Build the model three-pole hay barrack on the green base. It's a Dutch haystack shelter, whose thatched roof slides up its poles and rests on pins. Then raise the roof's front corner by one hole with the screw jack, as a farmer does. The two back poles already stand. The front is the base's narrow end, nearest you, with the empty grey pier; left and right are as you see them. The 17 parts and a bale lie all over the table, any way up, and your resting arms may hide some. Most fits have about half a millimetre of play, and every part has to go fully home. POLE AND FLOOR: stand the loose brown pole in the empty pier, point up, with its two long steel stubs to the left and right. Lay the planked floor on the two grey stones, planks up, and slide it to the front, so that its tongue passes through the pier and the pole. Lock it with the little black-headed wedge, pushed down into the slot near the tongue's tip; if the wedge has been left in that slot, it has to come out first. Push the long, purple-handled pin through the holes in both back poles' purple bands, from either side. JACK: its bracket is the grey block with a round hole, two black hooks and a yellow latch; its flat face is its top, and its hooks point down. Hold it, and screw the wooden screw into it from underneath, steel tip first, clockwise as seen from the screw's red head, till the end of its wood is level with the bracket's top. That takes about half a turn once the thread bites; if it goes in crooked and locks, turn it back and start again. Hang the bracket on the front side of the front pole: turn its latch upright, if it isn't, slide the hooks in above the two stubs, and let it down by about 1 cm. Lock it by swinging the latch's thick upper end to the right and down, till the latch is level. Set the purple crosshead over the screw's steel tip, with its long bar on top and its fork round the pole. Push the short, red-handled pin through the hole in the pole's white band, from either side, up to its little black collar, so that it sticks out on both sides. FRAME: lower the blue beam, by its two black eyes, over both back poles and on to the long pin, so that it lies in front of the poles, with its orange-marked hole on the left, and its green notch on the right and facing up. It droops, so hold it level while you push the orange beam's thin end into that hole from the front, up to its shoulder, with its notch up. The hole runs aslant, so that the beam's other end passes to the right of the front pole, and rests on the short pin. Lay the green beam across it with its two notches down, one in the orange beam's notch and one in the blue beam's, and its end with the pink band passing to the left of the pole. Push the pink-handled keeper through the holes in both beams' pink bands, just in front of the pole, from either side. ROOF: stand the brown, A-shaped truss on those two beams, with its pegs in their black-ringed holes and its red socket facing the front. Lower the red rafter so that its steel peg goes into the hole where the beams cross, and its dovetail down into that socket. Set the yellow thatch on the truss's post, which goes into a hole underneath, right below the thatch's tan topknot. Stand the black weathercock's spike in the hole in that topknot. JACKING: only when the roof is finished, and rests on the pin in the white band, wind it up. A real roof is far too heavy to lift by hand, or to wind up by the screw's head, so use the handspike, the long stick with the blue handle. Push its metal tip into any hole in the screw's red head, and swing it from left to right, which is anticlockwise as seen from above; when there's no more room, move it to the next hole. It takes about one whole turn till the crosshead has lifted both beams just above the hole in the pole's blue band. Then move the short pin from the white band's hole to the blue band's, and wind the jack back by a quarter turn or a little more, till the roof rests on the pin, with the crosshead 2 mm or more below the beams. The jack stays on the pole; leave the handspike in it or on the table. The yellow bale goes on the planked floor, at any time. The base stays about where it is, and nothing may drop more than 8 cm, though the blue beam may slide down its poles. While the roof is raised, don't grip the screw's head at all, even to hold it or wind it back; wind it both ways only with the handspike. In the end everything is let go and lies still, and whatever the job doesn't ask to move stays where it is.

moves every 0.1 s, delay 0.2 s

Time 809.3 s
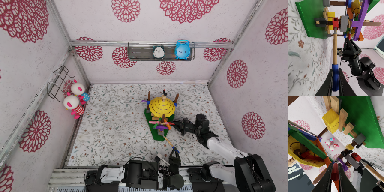C552 R547690348416535542494570429014 L552707311521500598499400500015

R506501500 L497501500
R505500499 L497501501
R505500499 L497500501
R504500499 L497500501
R503500500 L497500501
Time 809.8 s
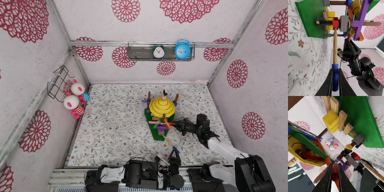C552 R548690348417535542493570429014 L552707311522500598499400500015

L497500500
L497500500
L497500501
L497500501
L497500500
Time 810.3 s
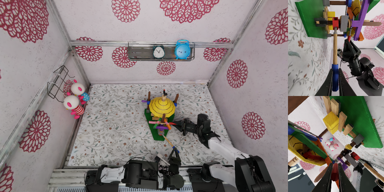C552 R549690348417535542494570429014 L552707311522500598499400500015

L497501500
R500500499501499501500 L497500500
R500499498 L497500501
R502501497 L497501501
R504503495500498501500 L497500501
R506503495
R507504494
R508504494
R509504494
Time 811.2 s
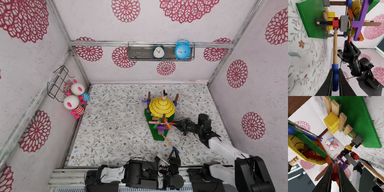C552 R550690348416535542494570429014 L552707311521500598500400500015

R510504494
R510504493
R510504494
R508504494498499501500
R507504495
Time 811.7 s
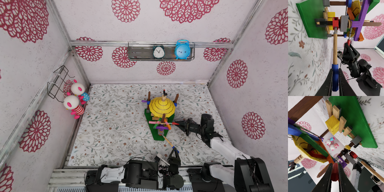C552 R554690348416534542493571430014 L552707311521500598500400500015

R506504495498499501500
R504505495498499501500
R501507492497498501500
R497508490496497501500
R495509489496496501500
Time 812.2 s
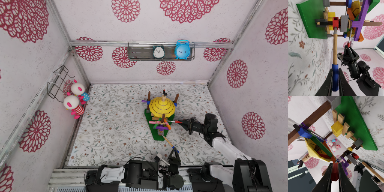C552 R559689351418533547490573432014 L552707311521500598500400500015

R493509488495495501500
R493509488495495501500
R493510488495495501500
R493510488495495501500
R494510488495496501500
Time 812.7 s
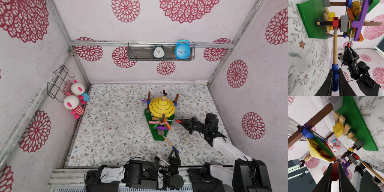C552 R560688351419532548490574433014 L552707311521500598500400500015

R496510490495497501500
R496509492496498501500
R497508493497498501500
R498506496
R500503499
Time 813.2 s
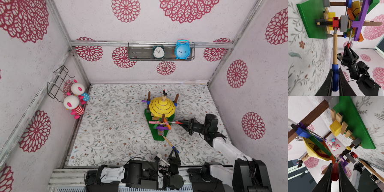C552 R559689349417533545491571431014 L552707311521500598500400500015

hold
hold
hold
hold
hold
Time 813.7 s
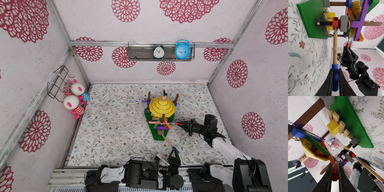C552 R558691348416533543491570429014 L552707311521500598500400500015

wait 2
R501499499499501500500
R501498497497501500500
R501495498498501500500
R501490499500502499500
R500487502
R499487504503502499500
R499489506502502500500
R498491506502503500500
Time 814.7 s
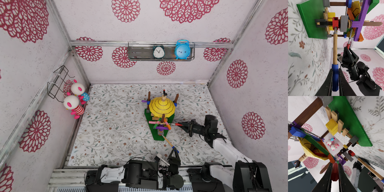C552 R558690347416534543491569428014 L552707311521500598500400500015

R497491505502502500500
R495492504502501499500
R497493504
R499493504
R501493505502503499500
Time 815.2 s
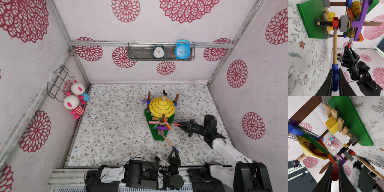C552 R557690346416534542492569428014 L552707311521500598500400500015

R501493505502503499500
R501493505
R501493505
R501493505
R501494504
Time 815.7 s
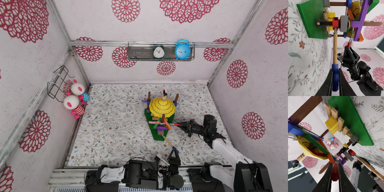C552 R556689346416534542492570429014 L552707311521500598500400500015

R500495503
R500497502
R500498501
hold
hold
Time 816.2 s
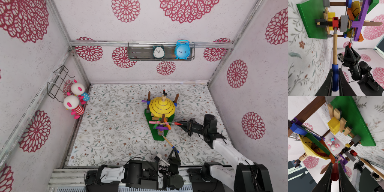C552 R557688347417534544491570429014 L552707311521500598500400500015

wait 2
R500500500
R501499501500501500500
R500499501
R499499501
R498499501
R497499501
R497499502
R496499502
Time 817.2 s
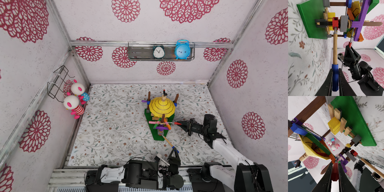C552 R556688347417534544491570429014 L552707311521500598500400500015

R495500500
R494501498500499501500
R495500498
R496500498
R496500498
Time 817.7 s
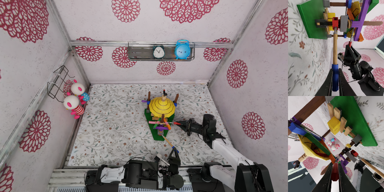C552 R555688348418535545491570429014 L552707311521500598500400500015

R495500498
R495500498
R496500498
R496500498
R496500498
R496500498
R496500498
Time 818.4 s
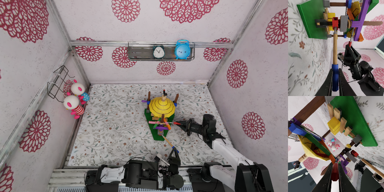C552 R555688348418535545491570429014 L552707311521500598500400500015

R497499498
hold
R503500499
R503500499
R502500499
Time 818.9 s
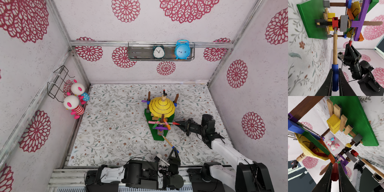C552 R554688347417534544492570429014 L551707311521500598500400500015

hold
hold
hold
hold
hold
hold
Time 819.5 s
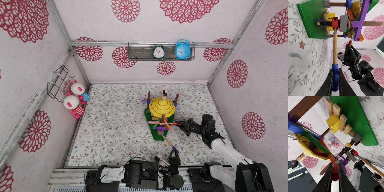C552 R554688347416534543492570429014 L551707311521500598500400500015

R500499502501501499500
R500498504501502499500
R498498504
R496498505
R495498506501503499500
R494498506502503499500
R493498506502503499500
R492498506502503499500
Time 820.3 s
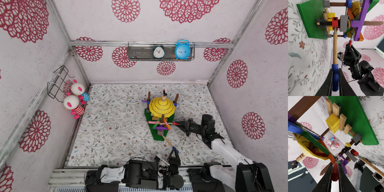C552 R553688347416534543491569428014 L552707311521500598500400500015

R492498506502502499500
R493499506502502499500
R493500505
R493501503502500499500
R494501503
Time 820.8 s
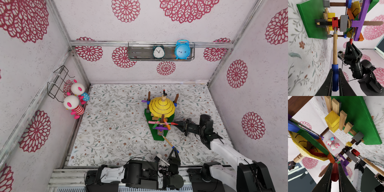C552 R550688347416534543491569428014 L552707311521500598500400500015

R496501503
R497501503
R497501503
R497501503
R497501503
R498501503
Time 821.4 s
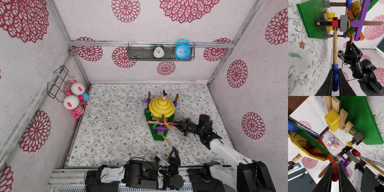C552 R549688347416534543492570429014 L552707311521500598500400500015

R500501503
R501501502
R501501502
R501501502
R502501502
